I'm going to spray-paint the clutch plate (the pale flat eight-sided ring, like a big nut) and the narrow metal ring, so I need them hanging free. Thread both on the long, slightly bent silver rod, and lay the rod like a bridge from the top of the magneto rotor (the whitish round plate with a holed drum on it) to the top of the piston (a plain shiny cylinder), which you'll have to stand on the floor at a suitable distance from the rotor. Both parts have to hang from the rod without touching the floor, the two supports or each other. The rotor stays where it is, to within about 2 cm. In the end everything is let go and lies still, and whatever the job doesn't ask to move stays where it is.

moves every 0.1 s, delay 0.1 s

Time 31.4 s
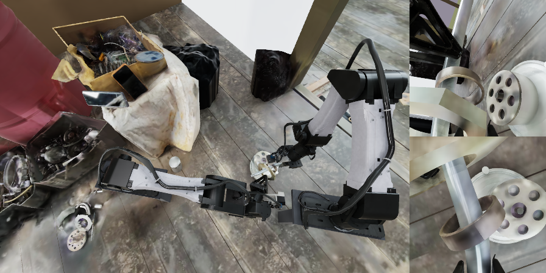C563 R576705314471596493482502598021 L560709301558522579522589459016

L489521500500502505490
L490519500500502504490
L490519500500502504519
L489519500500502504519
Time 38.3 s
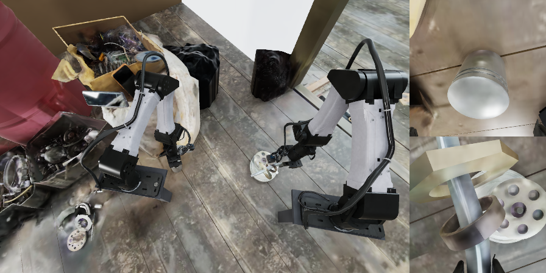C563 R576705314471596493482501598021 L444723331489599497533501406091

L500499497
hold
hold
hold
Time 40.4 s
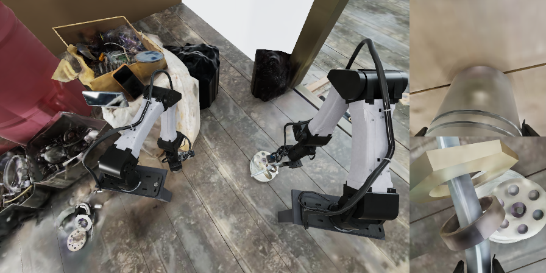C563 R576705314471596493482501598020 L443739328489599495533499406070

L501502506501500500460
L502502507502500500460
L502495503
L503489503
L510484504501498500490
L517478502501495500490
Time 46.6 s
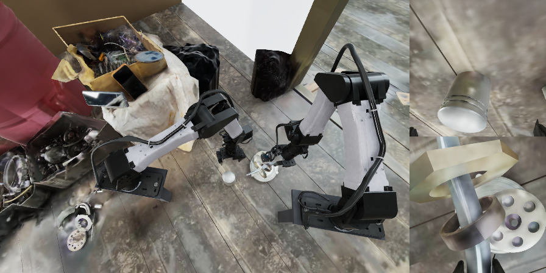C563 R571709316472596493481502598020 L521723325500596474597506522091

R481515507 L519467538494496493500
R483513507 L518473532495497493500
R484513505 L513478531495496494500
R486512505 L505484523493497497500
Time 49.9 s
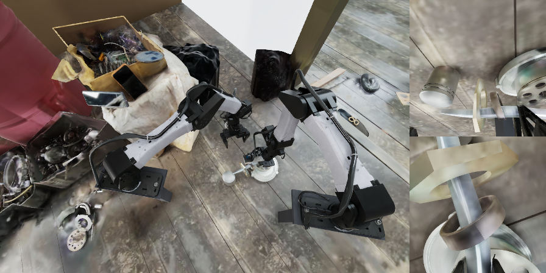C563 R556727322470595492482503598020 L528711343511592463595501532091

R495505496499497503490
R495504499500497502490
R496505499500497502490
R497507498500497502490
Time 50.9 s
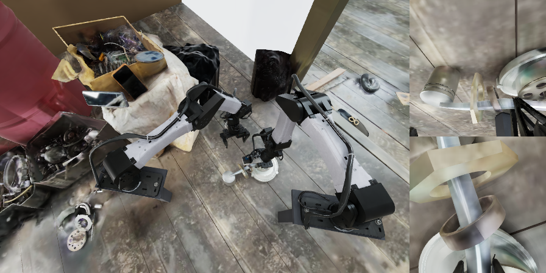C563 R554731321469595491481503598020 L528711343511592463595502532091

R498504496
R498504496500498502514
R498504496500498502505
R499504496
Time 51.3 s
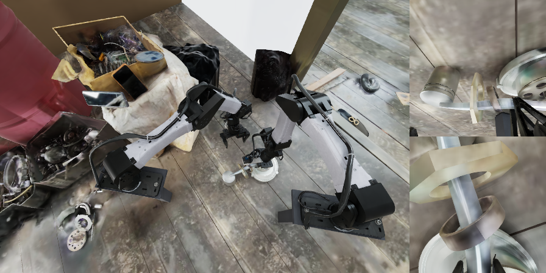C563 R554731321467594491481503598025 L528711343511592463595502532091

R502501496
R503500498
R504501499
R504500499
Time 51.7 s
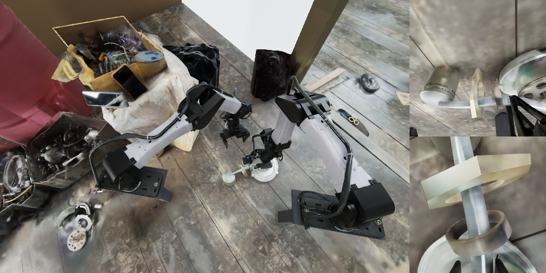C563 R553732321465593490479502598025 L528711343511592463595502532091

R504500499
R504501498
R503500499
R502500501
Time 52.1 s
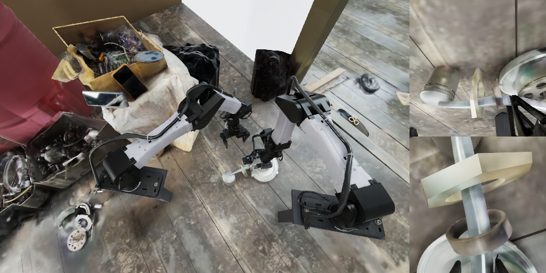C563 R553732321466594491479502598025 L528711343511592463595502532091

hold
hold
hold
R500498501
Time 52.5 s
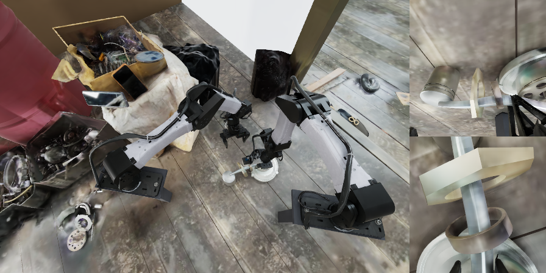C563 R554732321467594491479502598025 L528711343511592463595502532091

R501497501500500500510
R501495501500500500510
R503490503500500500513
R504485506501500500509
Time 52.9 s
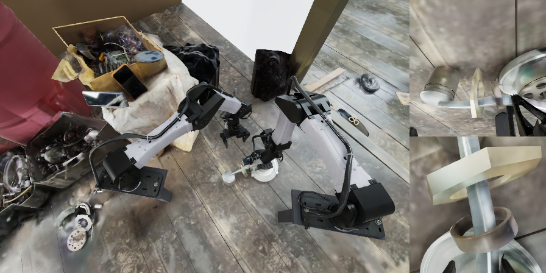C563 R554732320467594490479503598037 L528711343511592463595502532091

R507474511502500500511
R509463516503500501507
R514452521503501501500
R517446525504500501500
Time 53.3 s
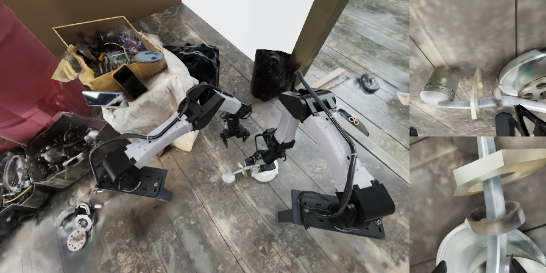C563 R556726317468594487478506597049 L528711343511592463595502532091

R519442525505500501500
R521440524505499501500
R515458519505499501500
R508477517505499501500
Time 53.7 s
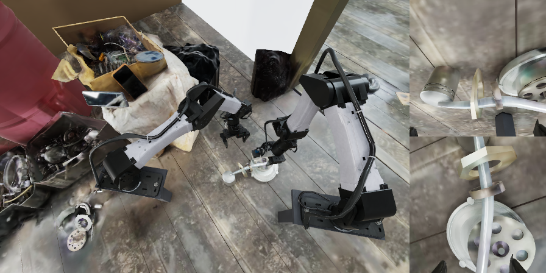C563 R562709321468594488479506598049 L528711343511592463595502532091

R503491510503499501500
R502493506
R502493506
R502493506
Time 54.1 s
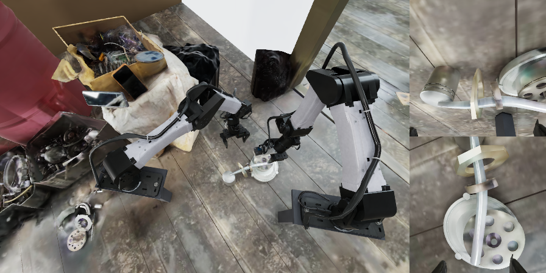C563 R563706322467594489478504597049 L528711343511592463595502532091

R501494507
R501495508
R500496505
R500498503
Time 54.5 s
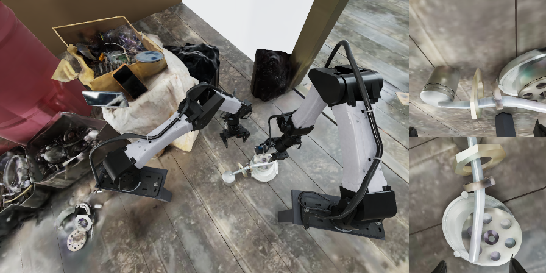C563 R564705323467594490478503598049 L528711343511592463595502532091

R499499502
hold
hold
hold
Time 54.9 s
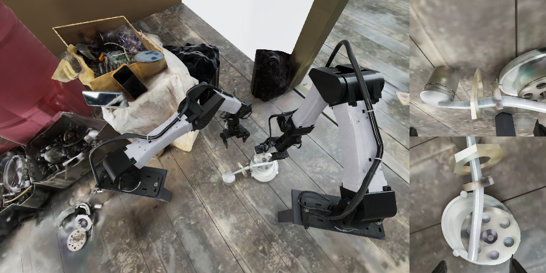C563 R564705324467594490478503598049 L528711343511592463595502532091

hold
hold
hold
hold
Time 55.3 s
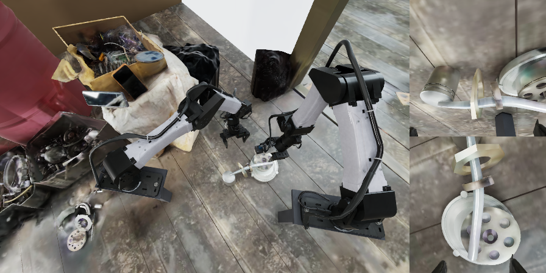C563 R564705324467594490478503598049 L528711343511592463595502532091

hold
hold
hold
hold
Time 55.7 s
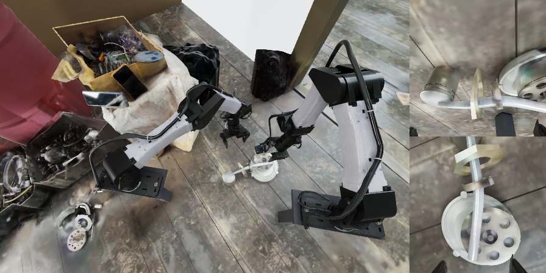C563 R564705324467594490478503598049 L528711343511592463595502532091

done
